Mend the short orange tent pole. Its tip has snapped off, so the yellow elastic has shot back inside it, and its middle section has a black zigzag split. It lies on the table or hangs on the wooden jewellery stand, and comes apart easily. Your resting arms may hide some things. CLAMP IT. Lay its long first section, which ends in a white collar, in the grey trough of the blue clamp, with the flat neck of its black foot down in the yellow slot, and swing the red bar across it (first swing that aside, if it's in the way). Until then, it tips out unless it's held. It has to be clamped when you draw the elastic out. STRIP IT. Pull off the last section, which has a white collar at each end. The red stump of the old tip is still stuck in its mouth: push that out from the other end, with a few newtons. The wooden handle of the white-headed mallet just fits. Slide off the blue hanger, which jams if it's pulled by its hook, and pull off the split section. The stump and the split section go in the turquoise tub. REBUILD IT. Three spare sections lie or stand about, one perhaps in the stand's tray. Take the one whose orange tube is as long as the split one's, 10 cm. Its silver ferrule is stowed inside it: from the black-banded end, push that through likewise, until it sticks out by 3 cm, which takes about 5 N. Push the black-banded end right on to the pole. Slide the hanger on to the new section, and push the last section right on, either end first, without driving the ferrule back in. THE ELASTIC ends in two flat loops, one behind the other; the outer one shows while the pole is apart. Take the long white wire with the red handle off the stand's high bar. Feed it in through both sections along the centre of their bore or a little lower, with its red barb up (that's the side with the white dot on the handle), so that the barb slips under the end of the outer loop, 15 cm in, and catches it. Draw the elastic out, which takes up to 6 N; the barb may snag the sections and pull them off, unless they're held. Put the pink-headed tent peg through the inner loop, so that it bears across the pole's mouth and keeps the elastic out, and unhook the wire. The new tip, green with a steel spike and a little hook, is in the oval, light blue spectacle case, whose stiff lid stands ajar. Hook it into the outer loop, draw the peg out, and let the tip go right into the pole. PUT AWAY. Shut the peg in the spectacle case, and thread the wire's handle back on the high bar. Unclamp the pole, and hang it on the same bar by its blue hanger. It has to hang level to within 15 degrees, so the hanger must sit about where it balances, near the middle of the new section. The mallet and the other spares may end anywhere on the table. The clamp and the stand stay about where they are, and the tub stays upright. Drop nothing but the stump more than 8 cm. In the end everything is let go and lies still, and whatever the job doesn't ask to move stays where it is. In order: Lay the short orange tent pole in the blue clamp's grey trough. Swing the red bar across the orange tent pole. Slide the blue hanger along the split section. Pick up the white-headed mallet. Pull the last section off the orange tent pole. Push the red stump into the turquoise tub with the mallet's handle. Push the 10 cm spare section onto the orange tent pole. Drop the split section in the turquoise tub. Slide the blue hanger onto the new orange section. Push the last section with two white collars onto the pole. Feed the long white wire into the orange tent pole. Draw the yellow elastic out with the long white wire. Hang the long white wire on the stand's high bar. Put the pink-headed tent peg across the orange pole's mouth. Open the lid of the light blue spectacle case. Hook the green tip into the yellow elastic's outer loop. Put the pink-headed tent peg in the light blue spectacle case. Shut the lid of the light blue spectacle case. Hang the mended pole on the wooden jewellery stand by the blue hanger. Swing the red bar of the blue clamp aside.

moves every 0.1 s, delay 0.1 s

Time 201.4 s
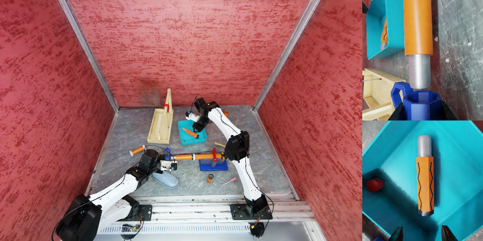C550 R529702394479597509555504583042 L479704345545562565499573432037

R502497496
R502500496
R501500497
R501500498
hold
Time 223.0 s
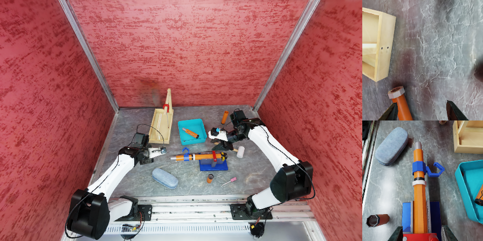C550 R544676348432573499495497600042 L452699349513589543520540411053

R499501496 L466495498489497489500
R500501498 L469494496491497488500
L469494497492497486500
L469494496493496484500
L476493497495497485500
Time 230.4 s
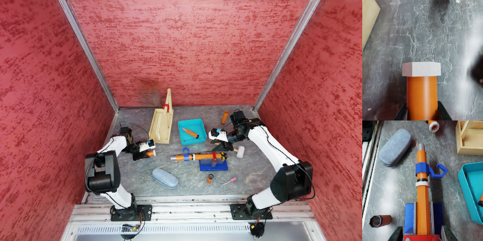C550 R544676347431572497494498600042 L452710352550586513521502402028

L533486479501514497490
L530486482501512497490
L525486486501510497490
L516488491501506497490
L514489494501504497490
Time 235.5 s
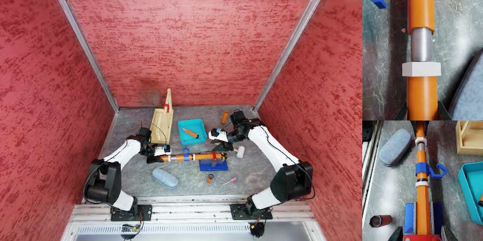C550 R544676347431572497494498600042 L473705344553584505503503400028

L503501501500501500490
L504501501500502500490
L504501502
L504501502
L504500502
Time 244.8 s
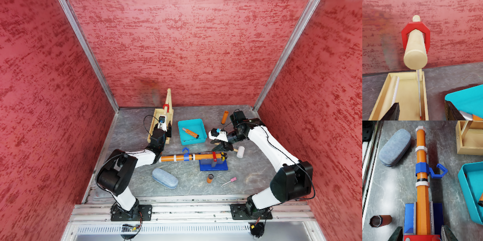C550 R544676347431572497494498600042 L478679394509510599599504490049

L494485516506496496500
L495484516506496496500
L495484516506496497500
L494486515506496497500
L493488512505496497500
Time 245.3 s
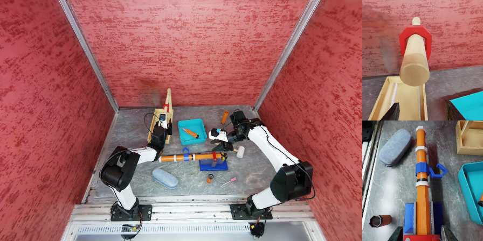C550 R544676347431572497494498600042 L479679397510509599599503490049

L493487509505496497500
L493485507505496497500
L494485507506496497500
L493486507505496497500
L493485507505496497500
L493487506505496497500
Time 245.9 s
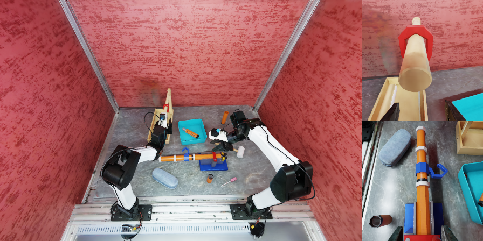C550 R544676347431572497494498600042 L478678399509508599599503490049

L495491504504497498500
L497497502502498499500
L497500501
L498500500
hold
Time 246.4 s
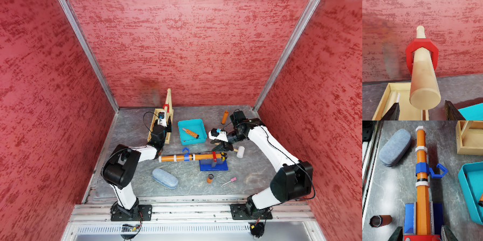C550 R544676347431572497494498600042 L477676400507504600600501493049

hold
hold
hold
L503501507500497501500
L505503514500495503500
L505504519500494503500
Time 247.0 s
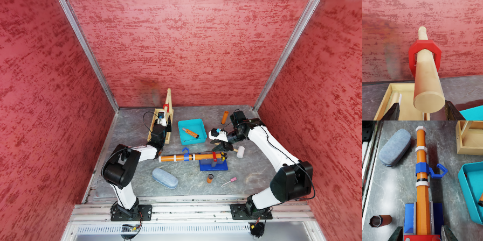C550 R544676347431572497494498600042 L477675402504503600600501496049

L503506518499496504500
L503506510498498504500
L503505508498499503500
L504506508498500503500
L505508509497501503500
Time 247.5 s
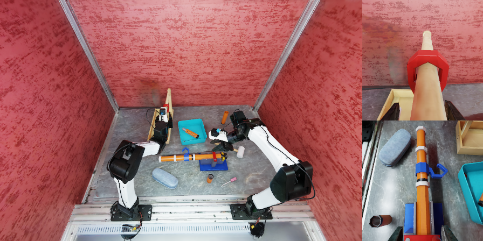C550 R544676347431572497494498600042 L478674408500502600600501500049

L504509508497501503500
L503508508497501503500
L502507509498501503500
L502507507498501503500
L502508504497501503500
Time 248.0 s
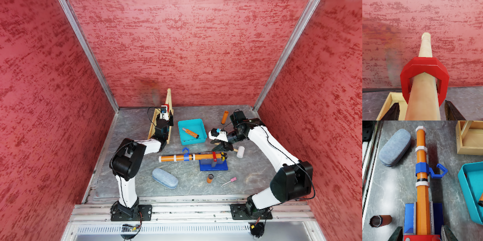C550 R544676347431572497494498600042 L478674411499501600600501501049

L502508501497501503500
L502507501497501503500
L502507501498501503500
L502507501498501503460
L502506501498501502460
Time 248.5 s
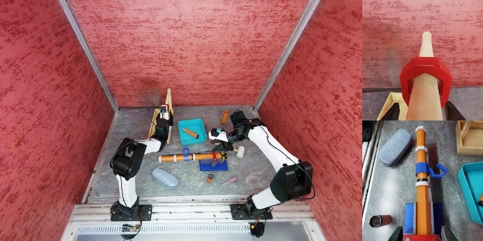C550 R544676347431572497494498600042 L478675411500502600600502500031

L501505500498501502470
L501504500498501501475
L501504500499501501475
L501504500499501501475
L501504500
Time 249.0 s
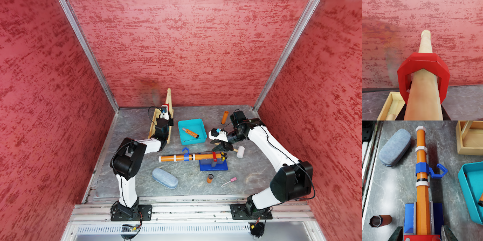C550 R544676347431572497494498600042 L478675411500503600600503500026

L501503500
L500503500
L500503500
L500503500
L500503500
L500503500
L500503500
L500503500
L500503500
L500503500
L500503500
L500503500
L500503499
L500502499
L500502499
L500502499
L500503499
L500502499
L500503499
L500502499
L500502499
L500502499
L500502499
L500502500
L501500499
L501497499
L502497495
L502497491
L501497486
L499498481
L499498476
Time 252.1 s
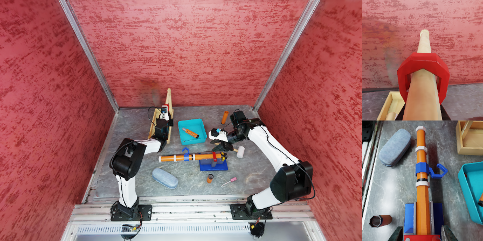C550 R544676347431572497494498600042 L478675409501503600600504499026

L499498473
L499498472
L499498472
L499498473
L499498472
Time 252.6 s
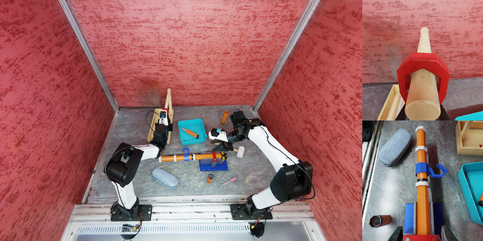C550 R544676347431572497494498600042 L478676400501503600600504499026

L499498472
L499498472
L499491475
L499484478
L499470483
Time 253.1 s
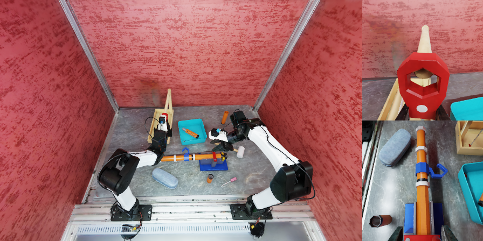C550 R544676347431572497494498600042 L477678390501508600600507498026

L498448487504499496490
L490434489501497491490
L485425491498494486490
L478427486495492484490
L473436480492491483490
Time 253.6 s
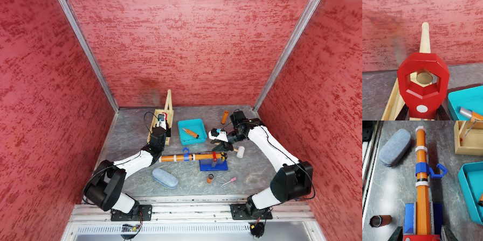C550 R544676347431572497494498600042 L476664386501517599600503498026

L472454479491491485490
L467465477490489486490
L463470475490488485490
L467470478494489486490
R487503505502503497514 L466470483497488485490
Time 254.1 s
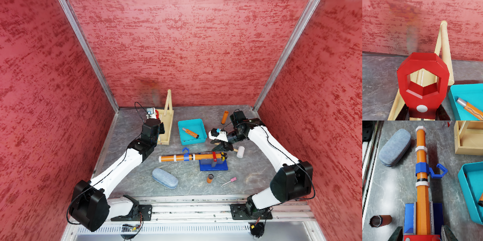C550 R544676347431572497494498600042 L464658377492537593599493511026

R473506511505506495514 L467474487498488485490
R468508513506507494508 L468476491499488485490
R463506516507506496500 L467479495500487485490
R464503522509506499500 L467480498502487484490
R465502522509505500500 L470479501504488484490
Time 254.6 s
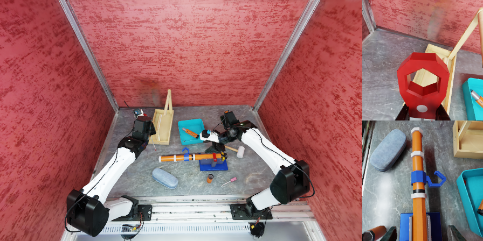C550 R532678349434575503497493600055 L451662373482553583595486529026

R461504520509501502500 L470482502505487484490
R458505519508499503500 L471483504505486484490
R460504518508498504500 L474482505505487486490
R458505514507497504500 L471485505505486485490
R456505510506498504500 L469487504505485485490
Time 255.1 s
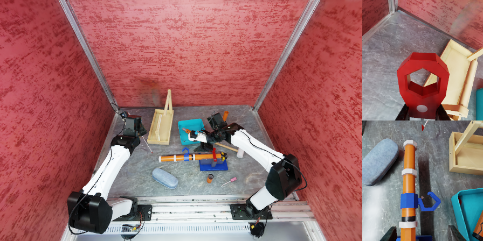C550 R518682352433574505493488599055 L439668372476563574586478547026

R463502508505499503500 L474484504506487487490
R466510502501501501500 L475485503506486487490
R470516499498503498500 L475485503506486486490
R474517498497503497500 L476482504507486488490
R476523493495504495500 L476484503507486489490
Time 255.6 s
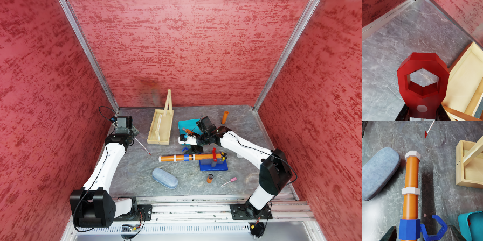C550 R506689348434575501490491599055 L427675369473573563571471564026

R478525491494505493500 L479485502507486489490
R480524491494506493500 L478485502507487489490
R485517496496505495500 L478490500505485488490
R491508503499504498500 L478495498503484487490
R495500507501503500500 L481502495500484486490
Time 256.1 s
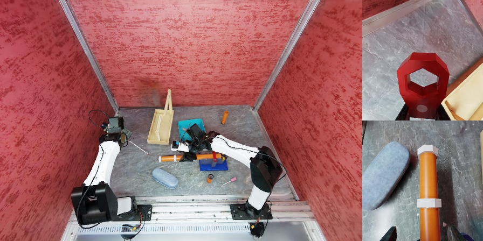C550 R501697343441580495493500600055 L419681364474581552554468578026

R495498507502502500500 L483507493498484486490
R495498507503502501500 L489511492496485486490
R495498507503501501500 L493514491494486486490
R496500506 L497515489493486486490
R497500504 L499516488492486486490
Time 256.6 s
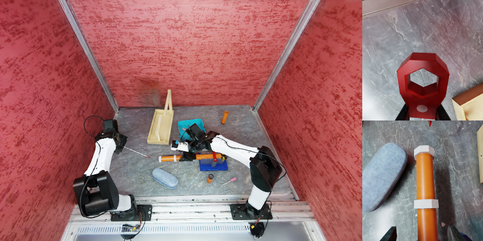C550 R501697344440580497495499600055 L415693356483594531533476591026

R498500503 L501514486491486486490
L502514485491486487490
L501504493496489491490
L501502494497490493490
L501501494497490494490
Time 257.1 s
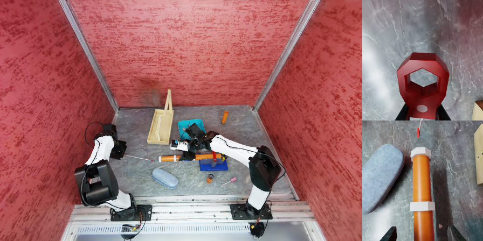C550 R500697345440580499495498600055 L417702349497599513517488598026

L501503493496490494490
L500501496497492495490
L500499497498493496490
L499498497498493497490
L499497498499493498490
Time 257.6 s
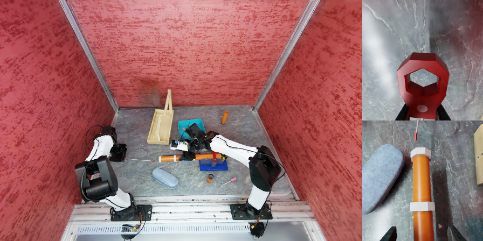C550 R500697345440580499495498600055 L418706345505600503508497600026

L499497498499493498490
L499497499499494498490
L499497498499494498490
L499498498498494498490
L498496500500495499490
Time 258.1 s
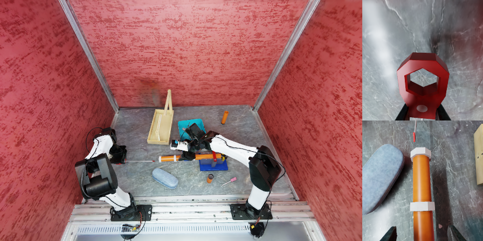C550 R500697345440580499495498600055 L419708342509600497503502600026

L497495502501496500490
L496493504503497501490
L496493505503497502490
L496493505503497502490
L496493505503497502490
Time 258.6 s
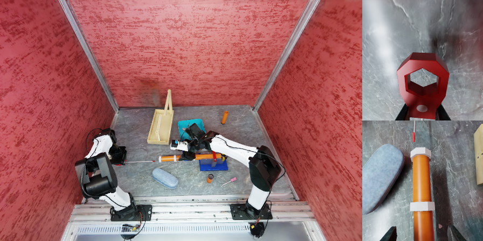C550 R500697345440580499495498600055 L419708341511599496502504600026

L496493505503498502490
L497493505503498502490
L497493506503499502490
L498493505503500502490
L498495504
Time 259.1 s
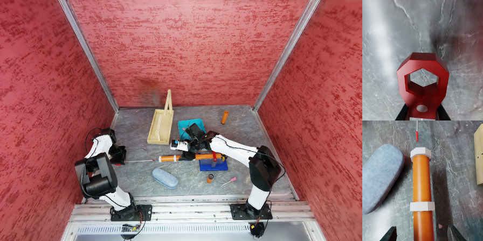C550 R500697345440580499495498600055 L418707342510599497499503600026

L499496502
hold
hold
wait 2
R495509500499500499500
R491516501
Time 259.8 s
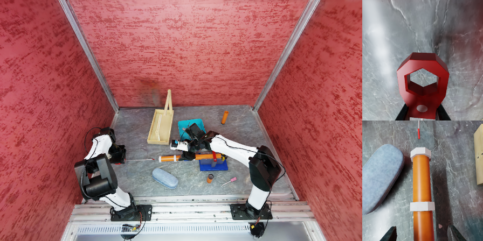C550 R500697345440580498495498600055 L418706343510600499499501600026

R490517501500499499500
R488515501
R488510501
R488509502
R491507502
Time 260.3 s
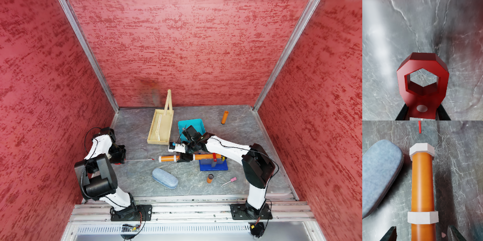C550 R496703345441581496493500600055 L418706343509600499499502600026

R493507502
R493506502
R493507502
R492509501
R493509501
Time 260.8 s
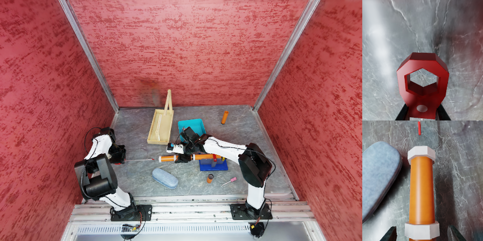C550 R494706345441581496493499600055 L418706343509600499499502600026

R495506501
R496503502
R498502501
R498502501
R499502501
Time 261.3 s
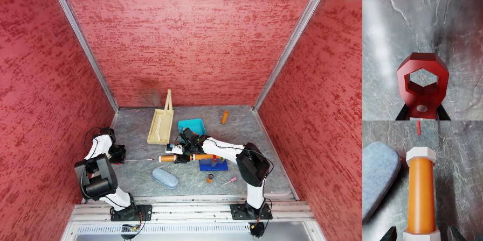C550 R493707345441580497493499600055 L418706343509600499499502600026

R499502501
R499502500500501499460
R500503500500501499460
R500502500500501499462
R501502500500500499465
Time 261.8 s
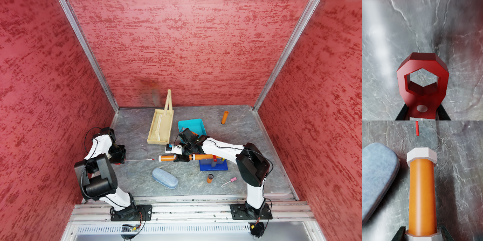C550 R493707345441581498494498600036 L418706343509600499499502600026

R501502500500500499465
R501502500500500500465
R501502500
R500502499
R501502499
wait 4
R501501499
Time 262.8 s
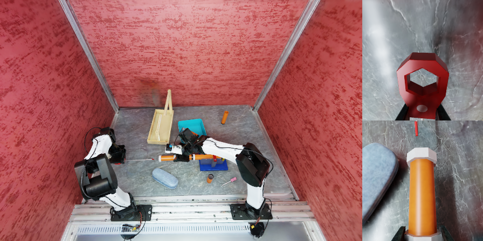C550 R492707346440580498494498600036 L418706343509600499499501600026

R501501499
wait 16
L504502502499500500490
L508503503498501500490
L509503504
L508504503
L507506501496499499490
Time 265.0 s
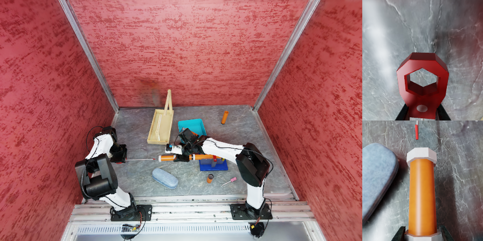C550 R492707346440580498494498600036 L420706344509600499502501600026

L507507501495499499490
L508508502495499499490
L508508500494499500490
L506507498495499500490
L503506497495499500490
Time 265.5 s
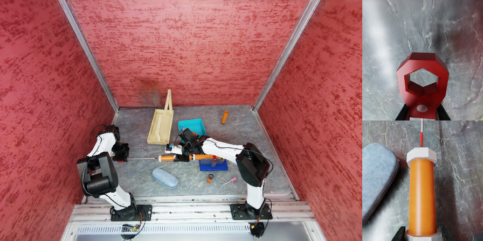C550 R492707346440580498494498600036 L422707346509600498503502600026

L502505495496498500490
L501505495496498499490
L502505495496498499490
L502505495496499499490
L502505495496499499490
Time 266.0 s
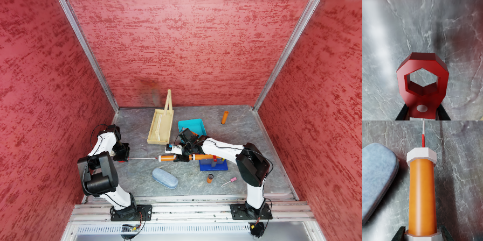C550 R492707345440580498494498600036 L422707346509600497502503600026

L501504496497499500490
L501502497
L501501498
hold
hold
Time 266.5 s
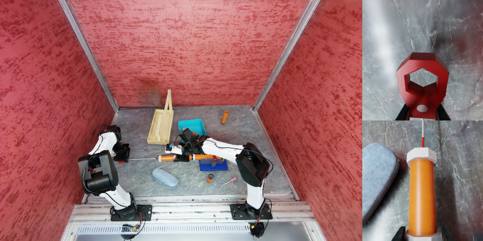C550 R492707345440580498494498600036 L423708345509599495501505600026

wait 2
L503501499499500499490
L505501499498500499490
L508501499
L509501500
L508500500
L508499500
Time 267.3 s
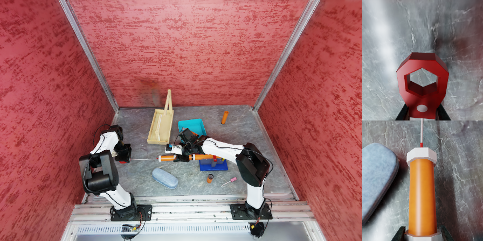C550 R492707345440580498494498600036 L425708345509599493502507600026

L508499499
L510499499
L508499499
L509499498
L509499498
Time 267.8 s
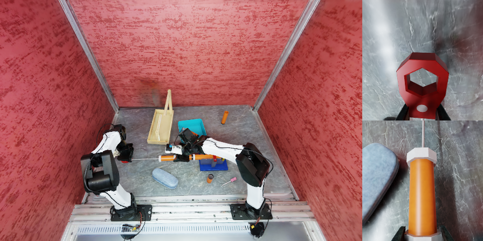C550 R492707345440580498494498600036 L428708346509599492502508600026

L509498498
L509497498
L510497498
L510497498
L510496499
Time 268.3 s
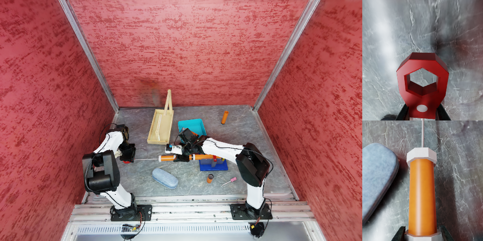C550 R492707345440580498494498600036 L431709345509599491502509600026

L510495499
L509494499
L510494499
L510494499502498499490
L510495499
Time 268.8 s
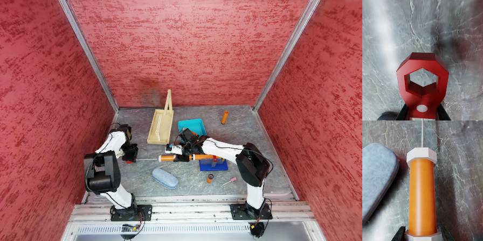C550 R492707345440580498494498600036 L435708345508599491501509600026

L510495498
L510495498
L510495498
L511495498
L511495498
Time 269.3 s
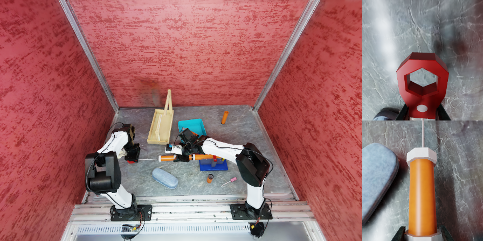C550 R492707345440580498494498600036 L438708345508599491501509600026

L509495499
L508494499502500498490
L508494499502500498490
L510494499502500498490
L511494499502499498490
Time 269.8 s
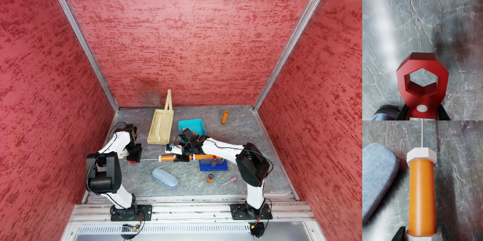C550 R492707345440580498494498600036 L440708345508599490501510600026

L511494499502499498490
L511494499502499498490
L510494499502499498490
L511494499502499498490
L512494499502499497490
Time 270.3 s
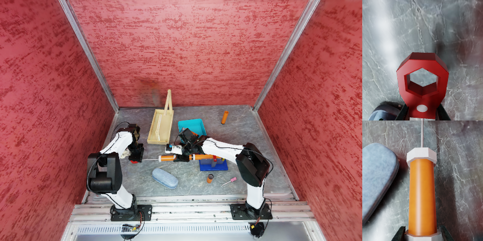C550 R492707345440580498494498600036 L442708345506599490501510600026

L514495500502499497490
L500500500500500500490
L500500500
hold
hold
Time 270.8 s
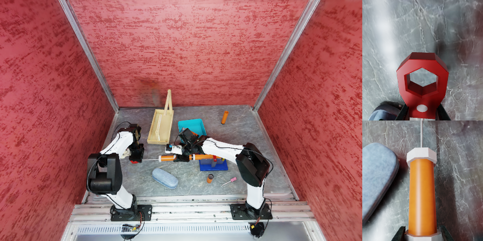C550 R493707345441580498494498600036 L443708345505599490500510600026

R501500501 L499499501
R501499502 L496499501501500496490
R501498503500501500490 L494498501502500495490
R501498502 L493496501502501495490
R500498502 L493495502503501495490
R500498502 L496494501503502496490
R500498501 L498494501503502497490
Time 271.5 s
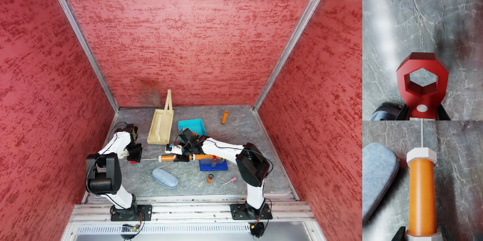C550 R493707345441580498494498600036 L440708345508599491500509600026

R500498501 L500495501502502497490
R500498501 L500495501502501498490
R500498501 L500495501502500498490
R500498501 L500495501
R500498501 L500495501
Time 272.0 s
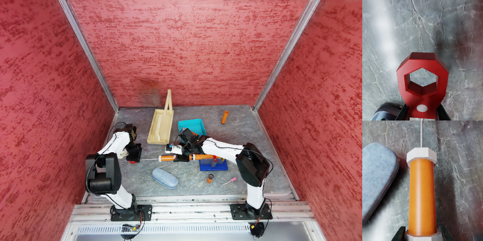C550 R493707345441580498494498600036 L440707345509599491501509600026

R500498501 L500495501
R500498501 L500497501
L500498501
hold
L501498501
L501498501
L501498501
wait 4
L504499501
L507499501
L507499501
L508499501
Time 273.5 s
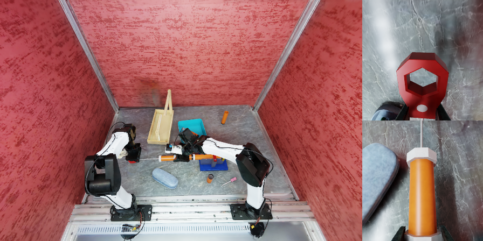C550 R493707345441581498494498600036 L440706345509599492501508600026

L509499501
L510500501
L511500501
L511500501
L511500501
